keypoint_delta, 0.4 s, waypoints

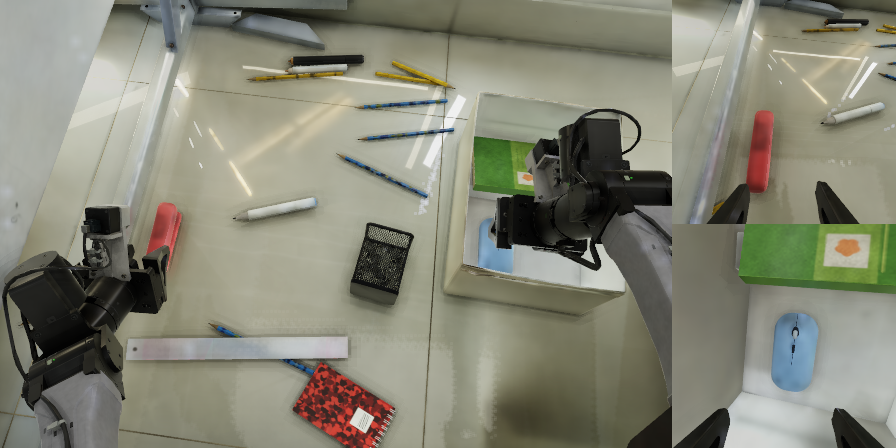R 263 723 273, -14 97 22, 99 15 -6, 73. L -264 708 238, 13 60 79, 99 -9 -9, 50. Camera 845, 0 93 37, 100 0 0

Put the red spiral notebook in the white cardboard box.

R447422419476496491507488559 L482555509483508504474482507
